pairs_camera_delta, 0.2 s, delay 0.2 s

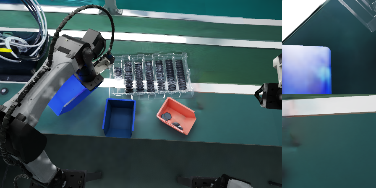R 362 3 548, 3 -6 100, 100 8 -2, 38. L -189 -38 716, -9 31 95, 71 68 -16, 2. Camera 803, 0 -38 -93

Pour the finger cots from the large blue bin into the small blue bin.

R: grip=+1 | L: position x=+111 y=+59 z=-45 rotation rx=-0.3 ry=+7.1 rz=+13.3 grip=-2
